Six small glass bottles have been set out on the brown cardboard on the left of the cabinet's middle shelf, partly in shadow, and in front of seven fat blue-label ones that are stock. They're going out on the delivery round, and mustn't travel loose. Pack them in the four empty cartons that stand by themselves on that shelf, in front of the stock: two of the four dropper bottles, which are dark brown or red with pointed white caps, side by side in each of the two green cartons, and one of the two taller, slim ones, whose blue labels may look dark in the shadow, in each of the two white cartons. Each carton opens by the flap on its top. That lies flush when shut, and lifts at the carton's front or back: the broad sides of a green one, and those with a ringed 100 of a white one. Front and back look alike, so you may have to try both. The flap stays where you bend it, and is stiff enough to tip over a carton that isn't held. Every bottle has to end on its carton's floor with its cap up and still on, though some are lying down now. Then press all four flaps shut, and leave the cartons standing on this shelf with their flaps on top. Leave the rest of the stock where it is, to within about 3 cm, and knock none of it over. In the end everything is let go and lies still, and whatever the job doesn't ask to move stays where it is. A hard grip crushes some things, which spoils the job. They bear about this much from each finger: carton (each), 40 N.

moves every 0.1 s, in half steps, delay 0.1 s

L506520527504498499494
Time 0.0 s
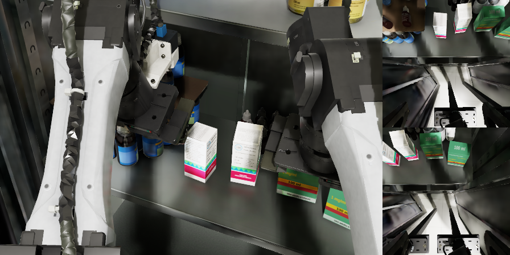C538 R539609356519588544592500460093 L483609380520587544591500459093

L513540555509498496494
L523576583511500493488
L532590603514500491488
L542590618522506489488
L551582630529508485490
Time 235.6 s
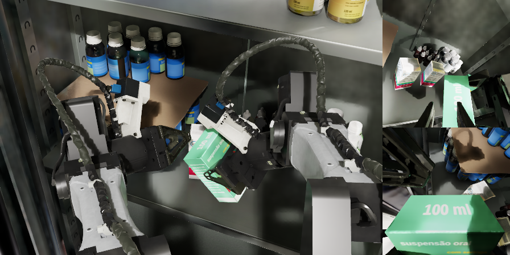C538 R508639399440561552551479583076 L493629401572523565565444449030

hold
hold
hold
hold
hold
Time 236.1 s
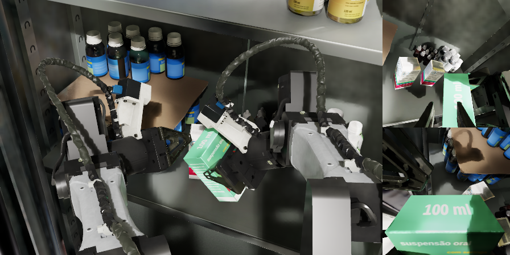C538 R508639399440561552551479583076 L494629400572523565565445448030

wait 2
R518498514505520503500 L481502508501488514500
R538498530510538506500 L465506516500478527500
R561508535512560509500 L443500530506466542500
R582520536513578513500 L428498535508460552500
R593526538514586515500 L417496540511456557500
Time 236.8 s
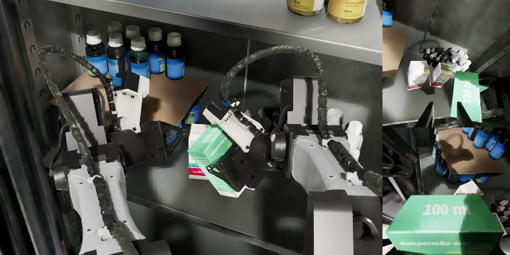C538 R511638401446556563563477574076 L490627403563530572575455452030

R597520539521590518500 L411492543515456558500
R598508541529590520500 L409488542515454556500
R597498539538590522500 L407484540517452554500
R594486534545586525500 L420482535515458546500
R594476532553586525500 L433482530515464538500
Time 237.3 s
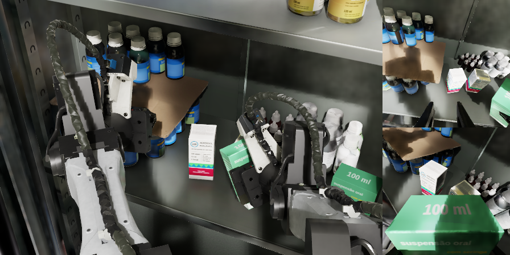C538 R525647404476546586591481536076 L476625410533539586594487470030

R588472527557582526500 L457484520511478522500
R589476522560582527500 L475488514507488513500
R594486523560580527500 L486490509505492505500
R599490526560580527500 L489492507505494503500
R602500548552570521500 L491492506505494503500
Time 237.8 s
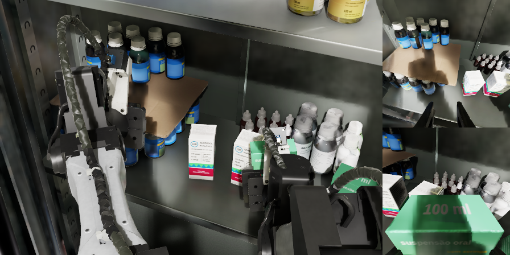C538 R536653409509525596599490493076 L471624412521539590598498478030

R601506563544560514500 L491492506505496503500
R583500559537544508500 L491494506504496501500
R566498544532532505500 L491492506504496501500
R549502515523524503500 L491494506
R535518502513520501500 L493498504
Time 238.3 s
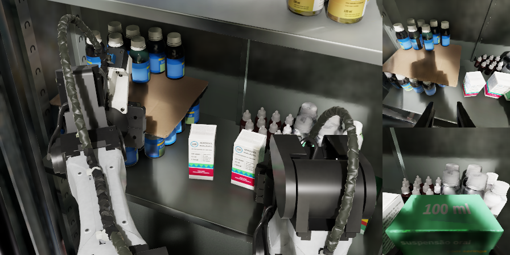C538 R546662422529514595596497471076 L471623413520538590598499479030

R529512493509518502500 L495500503
R528508489507518503500
R528508487504518501500 L498504500
R528506487502516501500
R528506487502516501500
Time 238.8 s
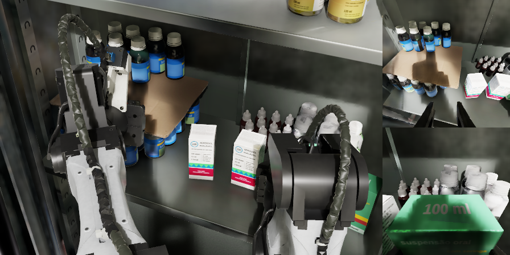C538 R547663423530511595595499470076 L470623413519537591598500479030

R526508488502516501500
R524506488502516501500
R520506489502512501500
R514506491500508500500
R507504494
